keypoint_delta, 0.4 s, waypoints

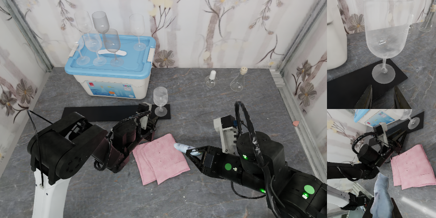R 74 496 208, -70 51 50, 65 75 15, 21. L -48 673 440, 49 25 83, 86 -2 -50, 33. Camera 712, -1 81 58, 100 1 0

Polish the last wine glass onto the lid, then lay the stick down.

R500500500513516503487485497 L531512549510476499503475505
